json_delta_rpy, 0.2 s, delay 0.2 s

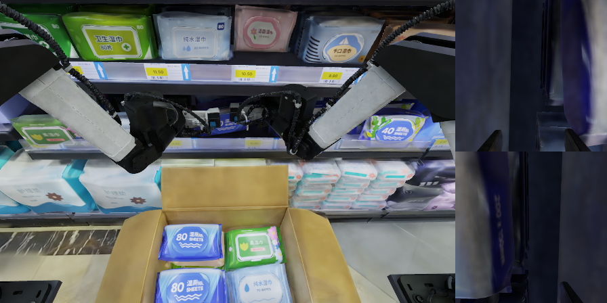R 492 -90 113, 93 37 -2, 3 -1 100, 50. L 453 94 125, 94 -33 1, 0 -2 -100, 51. Camera -73 2 431, 72 -2 -70, -2 -100 1

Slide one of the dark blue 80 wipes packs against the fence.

{"right": {"position": {"x": 0.1, "y": -0.5, "z": -1.8}, "rotation": {"roll": -0.3, "pitch": 0.1, "yaw": 0.1}}, "left": {"position": {"x": 1.2, "y": 1.9, "z": -2.0}, "rotation": {"roll": 0.5, "pitch": 0.3, "yaw": 0.0}, "grip": 0.53}}
